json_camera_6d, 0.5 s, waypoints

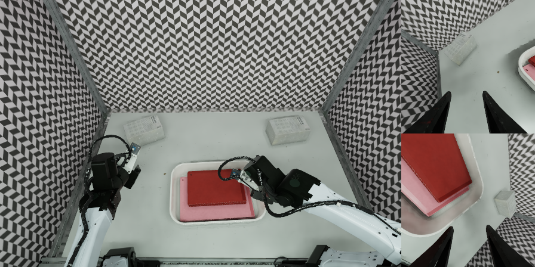R 203 164 777, 1 7 100, 32 -94 6, 54. L -254 108 812, 2 -27 96, 87 48 11, 53. Camera 882, -2 -63 -78
{"right": {"position": [0.203, 0.164, 0.777], "rotation": [-0.947, -0.320, 0.035, 0.322, -0.945, 0.059], "gripper": 0.054}, "left": {"position": [-0.254, 0.108, 0.812], "rotation": [0.493, -0.835, -0.245, 0.870, 0.480, 0.112], "gripper": 0.053}}

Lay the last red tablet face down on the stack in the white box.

{"right": {"position": [0.214, 0.147, 0.769], "rotation": [-0.914, -0.404, -0.033, 0.404, -0.915, 0.016], "gripper": 0.054}, "left": {"position": [-0.253, 0.108, 0.812], "rotation": [0.492, -0.835, -0.245, 0.870, 0.480, 0.113], "gripper": 0.054}}
